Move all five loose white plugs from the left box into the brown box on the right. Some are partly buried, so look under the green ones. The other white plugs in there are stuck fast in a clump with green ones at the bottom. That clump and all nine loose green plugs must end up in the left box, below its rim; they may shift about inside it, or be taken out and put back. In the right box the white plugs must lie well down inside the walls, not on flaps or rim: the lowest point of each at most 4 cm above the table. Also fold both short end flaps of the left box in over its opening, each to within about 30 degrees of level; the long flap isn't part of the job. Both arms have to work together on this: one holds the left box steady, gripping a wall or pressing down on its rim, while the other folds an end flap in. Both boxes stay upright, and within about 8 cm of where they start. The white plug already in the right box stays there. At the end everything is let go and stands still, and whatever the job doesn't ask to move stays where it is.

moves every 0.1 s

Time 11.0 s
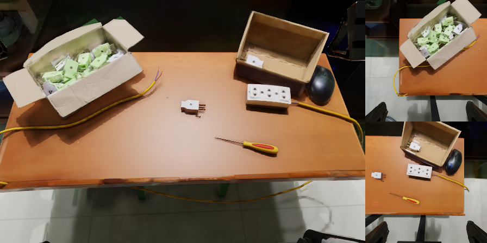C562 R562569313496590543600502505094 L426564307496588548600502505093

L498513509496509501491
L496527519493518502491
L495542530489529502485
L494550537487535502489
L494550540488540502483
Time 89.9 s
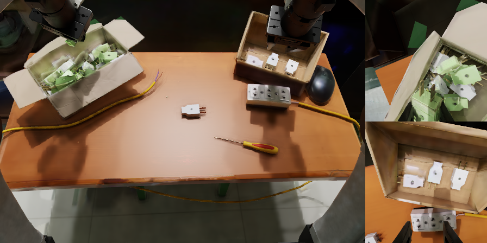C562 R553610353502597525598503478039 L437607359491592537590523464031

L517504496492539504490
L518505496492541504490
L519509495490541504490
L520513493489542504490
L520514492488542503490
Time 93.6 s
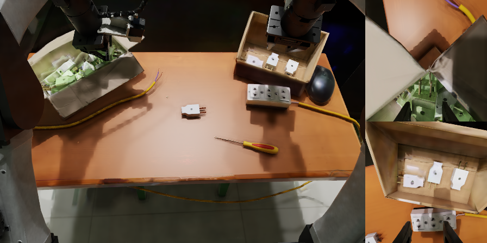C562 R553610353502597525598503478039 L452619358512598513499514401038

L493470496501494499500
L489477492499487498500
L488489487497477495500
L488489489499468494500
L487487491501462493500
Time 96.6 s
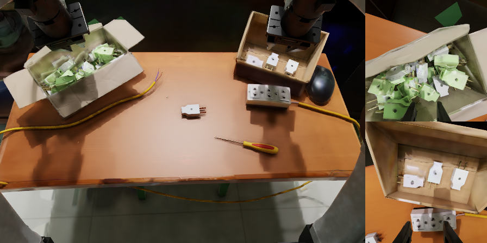C562 R553610353502597525598503478039 L439608351496595531594493533025

L500503500
L501503500
L501503500
L501503500
L501503500
L501502500
L501502500
L501502500
L501502500
L499514504498501501500
L497526508497500503500
L495537513496500504500
L493544515496500505500
L493541514496500505500
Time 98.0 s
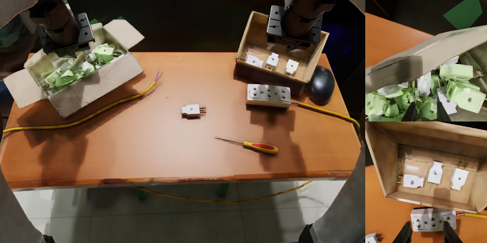C562 R553610353502597525598503478039 L437617354494596528594496534025

L493536513497500505500
L495527509499501504500
L496521507501501503500
L498512505
L498508503
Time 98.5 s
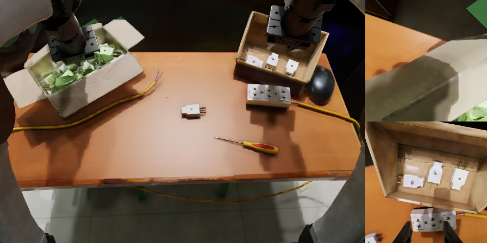C562 R553610353502597525598503478039 L436627357491596526594500535025

L499505502
L499506500
L499506499
L499506499
L499505499
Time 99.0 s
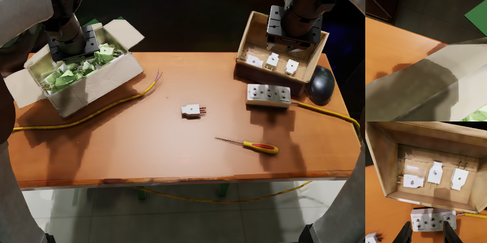C562 R553610353502597525598503478039 L436627357490596526594500535025

L500505499
L500503499
hold
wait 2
L500501500
L500503500
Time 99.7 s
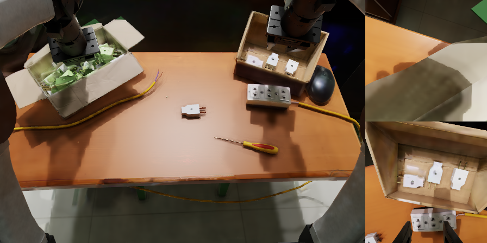C562 R553610353502597525598503478039 L435629357490596526594501534025

L500505501
L500507501
L499508502500500501500
L499508502
L499505502
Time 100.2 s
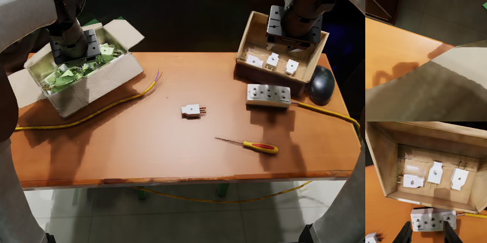C562 R553610353502597525598503478039 L435631358489596526594501534025

L499504500
L499502499
L499502499
L499502499
L500502499
L500501499
L499501499
L499501499
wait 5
L499500499499499500475
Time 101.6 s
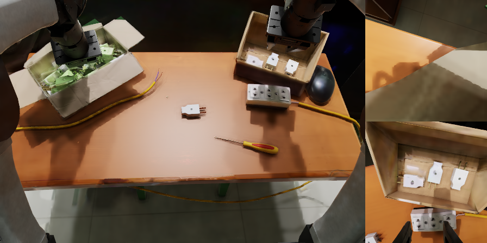C562 R553610353502597525598503478039 L435631358489596526594502534023

L499500499499499500475
L499501498499499500480
L499501498499499500481
L499501498499500500481
L500499499
L500496501
L501493503499499501490
L502491503
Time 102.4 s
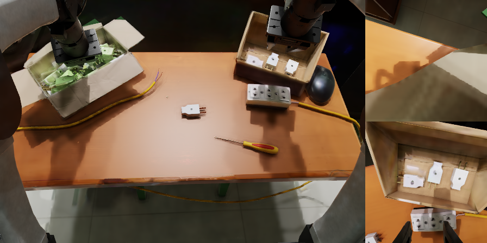C562 R553610353502597525598503478039 L435631358489596525594502534020

L502489504
L502486505
L502481505503499501490
L502476506504499501490
L502472506505499501490
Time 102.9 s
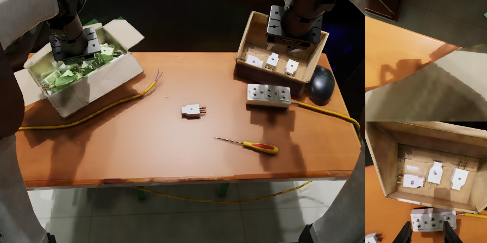C562 R553610353502597525598503478039 L435630358487597521594505535019

L504469508506499500490
L506472508506499500490
L506476508506500499490
L507480507506500499490
L508481507507500498490
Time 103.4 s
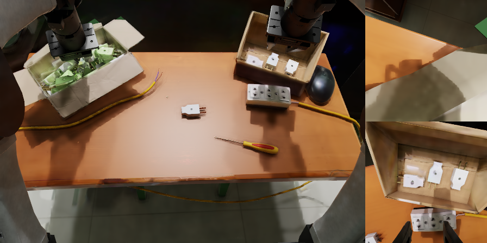C562 R553610353502597525598503478039 L434627358485597520593507535019

L508481508507500498490
L508481508507500498490
L507482508507501498490
L505482508507501498490
L503484508506500498490
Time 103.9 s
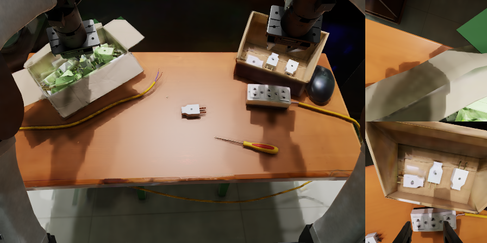C562 R553610353502597525598503478039 L435624359486596524593505536019

L502490506504500499490
L502498503
L502502501
L501503500
L501503500
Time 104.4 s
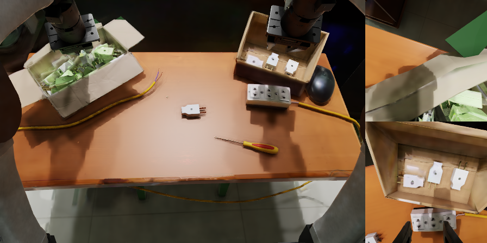C562 R553610353502597525598503478039 L436622360486595527593503536019

L500503499
L500503499
L500503499
L500503499
L500503499
L500503499
L500503499
L501487499
L502472500
L502456500
L502450498
L501464492495500500490
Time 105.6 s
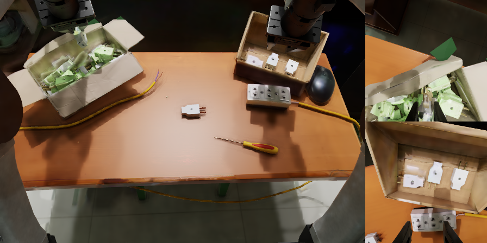C562 R553610353502597525598503478039 L437604364487593534594500535019

L500480488492499500490
L499503485490499500490
L499514486489500500490
L499516489491500500490
L499514493493500500490
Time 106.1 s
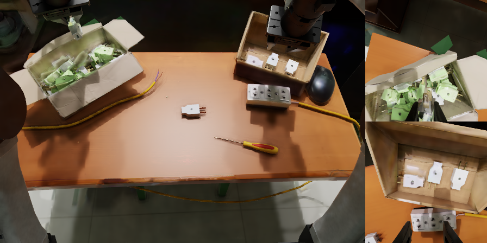C562 R553610353502597525598503478039 L437599361487595530593502535019

L499511496495500500490
L499510498496500500490
L499508499
L499505499
hold
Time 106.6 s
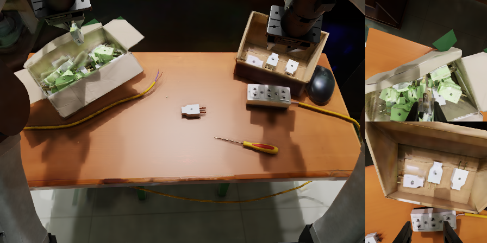C562 R553610353502597525598503478039 L437602361487596526593503535019

L499498500
L499498500
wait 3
L517499499500503501490
L534499498500507502490
L557499497500512504490
L571499496500514505490
L575499496501515506490
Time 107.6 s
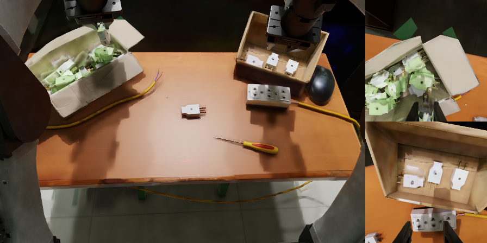C562 R553610353502597525598503478039 L453602360489596528597504523018

L571501496503514506490
L566504496505512506490
L564504497508511505490
L558507502510510504490
L551512505511509503490
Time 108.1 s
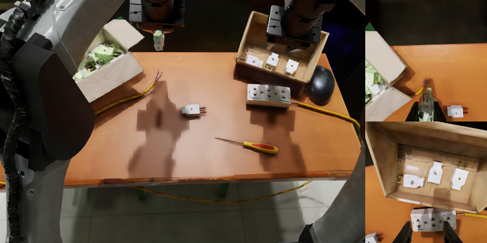C562 R553610353502597525598503478039 L487601357493593537600508499018

L539526506506509505490
L532534506501509507490
L527546507497510510490
L524557506493512512490
L517553503494512511490
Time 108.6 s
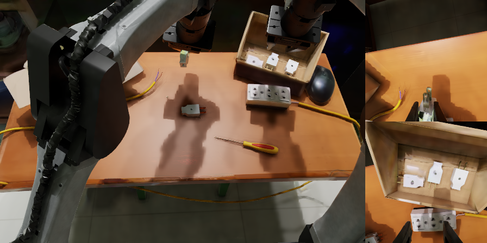C562 R553610353502597525598503478039 L500618357491594534598515485018

L511544501495510510490
L505532501498507507490
L504529503501504504490
L502529504502502503490
L501532502502501503490
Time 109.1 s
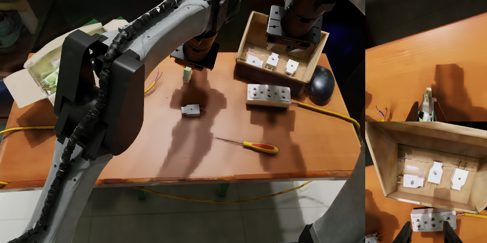C562 R553610353502597525598503478039 L502631356488595529596518478018

L501522503502501502490
L502514504503501502490
L501508503503501502518
L500508502502501502518
L499508500501501503515
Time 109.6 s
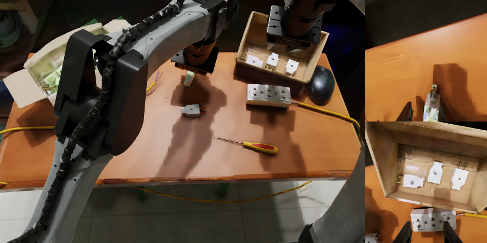C562 R553610353502597525598503478039 L502634357489594531596518478034

L499506500501501503500
L499506499
L499505498
L499503499
hold
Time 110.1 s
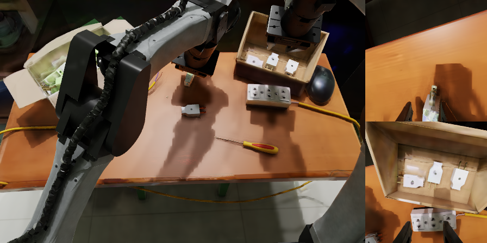C562 R553610353502597525598503478039 L502635357487594532595521477035

hold
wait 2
L500485497
L501470495
L495449495502492494507
L489432497506485488507
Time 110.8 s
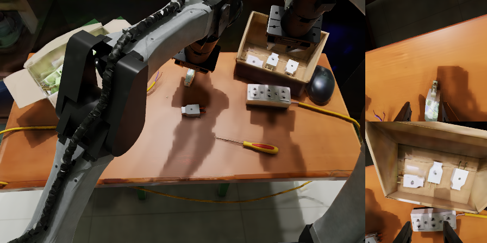C562 R553610353502597525598503478039 L502630357487594532596520479039

R485502507 L480426497507479484510
R470505513498501500500 L476418499510475480507
R451509521497502500500 L465430502508473480506
R438516524495502500500 L459448501504473482500
R437522513493504500500 L451471501498473484500
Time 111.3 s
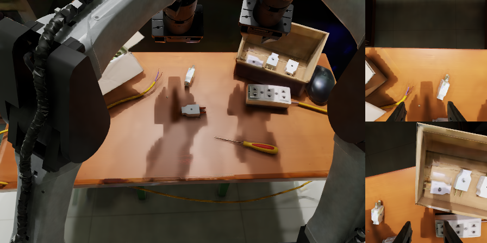C562 R536611361500597526598505480039 L492608359493592539600503508050

R441523503493505500500 L445486500494473486500
R444523489493507499500 L435493499492472486500
R443523482494507499500 L428493499492470485500
R446523478494507498500 L426491499493469484500
R450523479495506498500 L427488500494469483500
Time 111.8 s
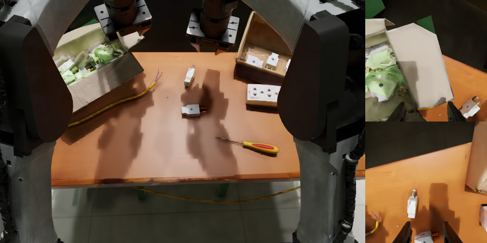C562 R511617356499598519597505478039 L463611362493596527589494545050

R465521485496506498500 L438488498495473485500
R477517491497506498500 L449488499496476486500
R490512497498505498500 L468491499496483488500
R497509500499504497500 L480497498496488490500
R501508501499503497500 L493501495495493493500
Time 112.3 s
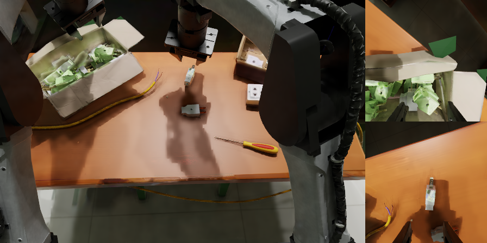C562 R502620352499599517597506475039 L443609364497597523573487567050

R502508501499502497500 L500499494496496494500
R502508501499502497500 L503495495498497495500
R502508501499502497500 L503494496499498496500
R502507501499501497500 L502494496500498496500
R502505500 L502494497500498497500
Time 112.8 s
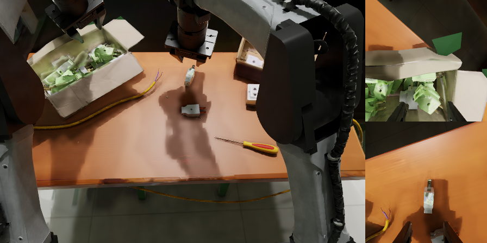C562 R503622353501599516596503473039 L444610363499598520572487569050

R501502500 L501494497500499497500
L500494498
L499494499
L498494500
L498495500
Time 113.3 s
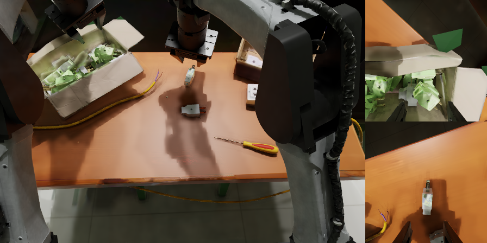C562 R503622353502599516596503473039 L444610362501598519571486569050

L499495501
L499495501
L500496501
hold
hold
R499514501500502500500 L500514502500499501500
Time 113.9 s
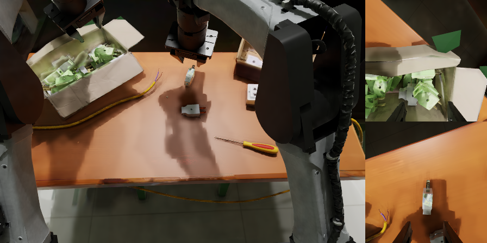C562 R503622353502599516596503473039 L444609363501598519571485569050

R500527502500504500500 L499529504
R500534503500505499500 L499536505500498501500
R501537503499505499500 L499535509
R501530505501503499500 L499525513504498501500
R501524505 L499522513504499501500
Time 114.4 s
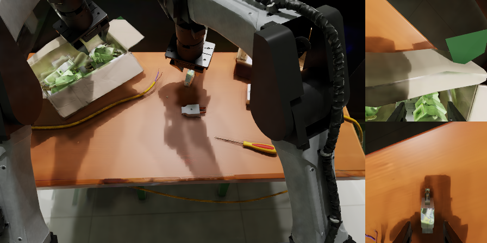C562 R503632353504599515595501469039 L444619362501599517570487571050

R501520505 L499522509
R501520505502501499500 L499523506
R502517502 L499519503
R503513500 L499514503
R502509499 L499511503
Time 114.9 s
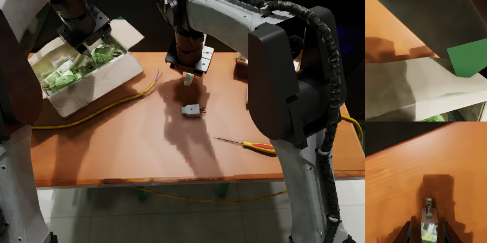C562 R503636355504598517595502469039 L444623364501598520569485570050

R502507499 L499510501
R502507499 L499510500
R502507498 L499510500
R502506498 L499509500
R501504499 L499507500
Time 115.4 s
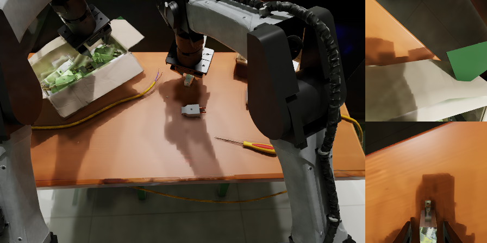C562 R503637354505598517595501468039 L444624365501598521569485570050

R501502500 L499507499
L500506499
L500504500
L501504500
L501504500
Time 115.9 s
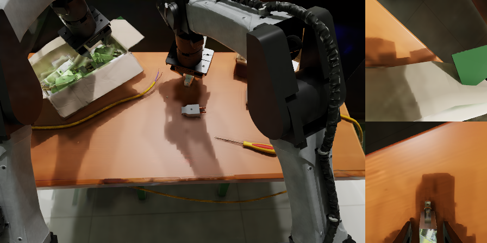C562 R503638354505598517595501468039 L443625365500598520569486571050

L501503500
hold
hold
hold
hold
R500500499499500500462 L500499500500500500460
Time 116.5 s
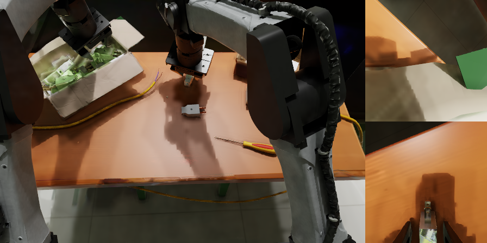C562 R503638354505598517595501468027 L443626365500598519569486571047

R500500500499500500462 L500499500500500500460
R500500500500500500485 L500499499500500500460
R500500500500500500486 L500499499500500500460
R500500499499500500486 L500499499500500500460
R500492499 L498493498
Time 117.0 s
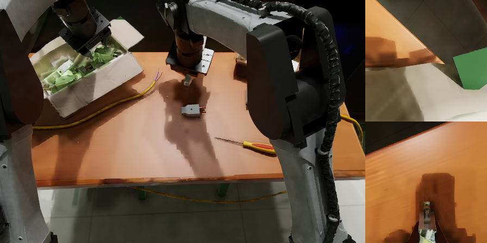C562 R503638354505598517595501468016 L444626365500598520569486571044

R500484499 L496486497
R501474500 L495479496
R502466500 L494472496
R506454500 L492461495
R510442498 L490451494502500500490
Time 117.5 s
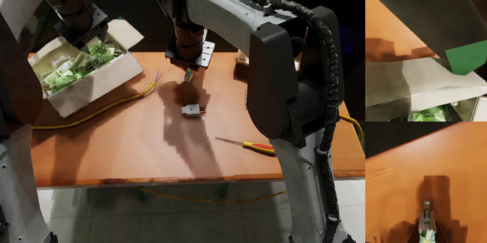C562 R504632354506599516595500468016 L443621364500598519569486571044

R510441498 L491453494
R512446497 L492460492
R510460496 L494475490
R507470495 L496487491
R504476497502499502490 L497497492
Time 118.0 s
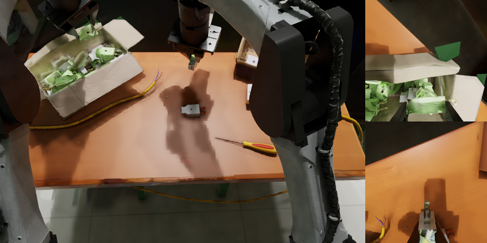C562 R506621354507599514594499467016 L441608364500598522568484571044

R503478499503499502490 L498497495
R502477500504499502490 L497497498
R501477501504499503490 L498496499
R501478501504499503490 L498496500
R500483502504499502490 L499496500
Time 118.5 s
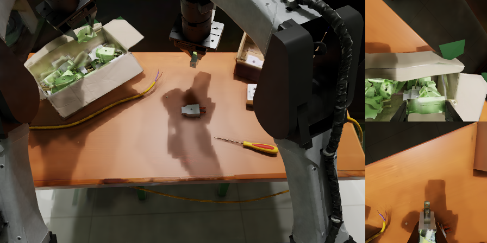C562 R507617354506599516595500468016 L440608363500598520569486571044

R499490502 L500497500
R498499501
R498503500
R499504500
R499504500
R499504499
R499504499
R499504499
R500504499
R500504499
R500504500
R512502505501511501490 L502500485500501496490
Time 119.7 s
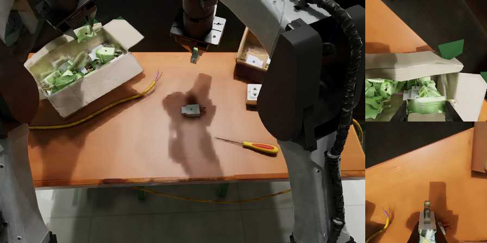C562 R507615354505598518595501468016 L440608362500598520569485571044

R524499510504522503490 L504502469499503492490
R535497515506532504490 L505499460499504490490
R542491519510538505490 L506491466503505489490
R542482523513540505490 L508495481505505491490
R541478523515541505490 L509506488504505492490
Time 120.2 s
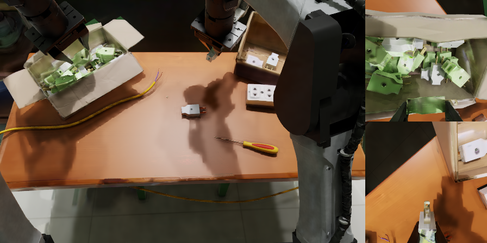C562 R519617358508598518577506436016 L441609346511598514569482570044

R540479524515541505490 L510519500503504495490
R542483522514542504490 L509527505503503497490
R544486520514542504490 L508525510504502498490
R545488519514542505490 L508523512504501499490
R545490518515542506490 L507514512504501499490
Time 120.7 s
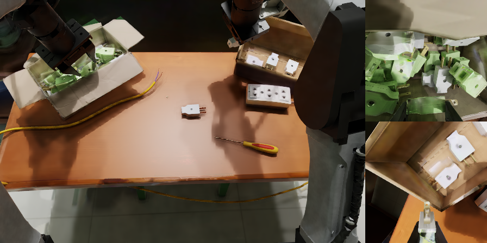C562 R533615365512596525542518411016 L442618345515598515570479569044

R545490519516542507490 L505509510
R543492519517541507490 L505507506501501499514
R542493519518541506490 L505508503499501499509
R534500517516534505490 L505508502499501499508
R528506516514527503490 L505508502
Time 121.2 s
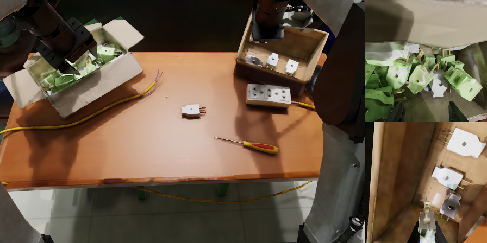C562 R549618370517594530495531405016 L442618347515597518570477568053

R519512513511517501490 L504508501
R513516512509511500490 L504508500
R509519511507507499490 L503506499
R507521511507505498490 L502503499
R507523511506504498490
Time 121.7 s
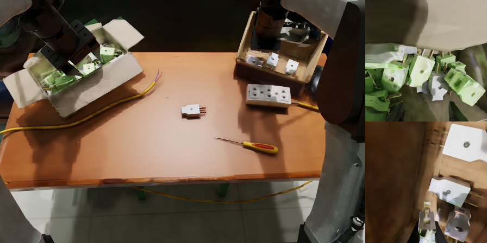C562 R552627372519592533483537409016 L443620347516597517570477567053

R507525509504504498490
R507518509503504498490
R508514507502503498490
R508511503501503497514
R508509502500503497512
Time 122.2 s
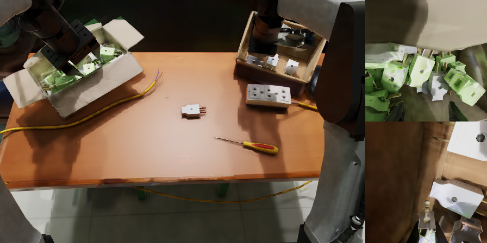C562 R551631374518591537482540410022 L443620347516597517570477567053

R508509501500503497510
R508508501500503497500
R507508500499503498500
R505507499499502498500
R503505499
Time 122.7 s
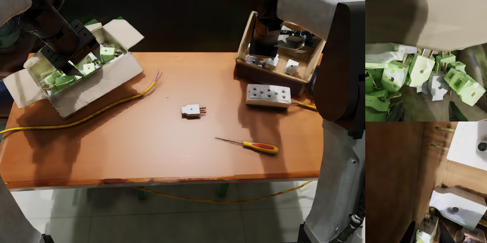C562 R553633374521591536481540411028 L443620347516597517570477567053

hold
hold
hold
hold
R499483499 L498486497
R499467498 L495472495
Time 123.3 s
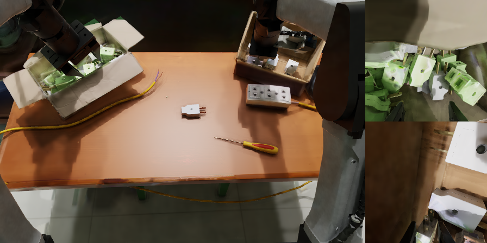C562 R554633374522591535481540410028 L443620346516597516570478568053

R499451496 L495464501502499503500
R499437496 L495461508504499505500
R499442491500493499500 L497470522508497511500
R499448486499485497500 L499480534510495517500
R498459483497475495500 L500490537510495518500
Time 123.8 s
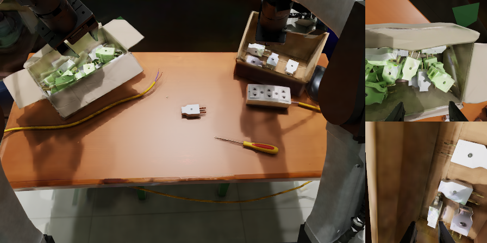C562 R554620373522591535487538409028 L445609353507597523572479566053

R498468484495467494500 L498496537509494517500
R497476482493461493500 L492495525507494513500
R495481482493458492500 L489491518507494509500
R494482481493456492500 L489490511506495506500
R492480482494455493500 L492489509505497504500
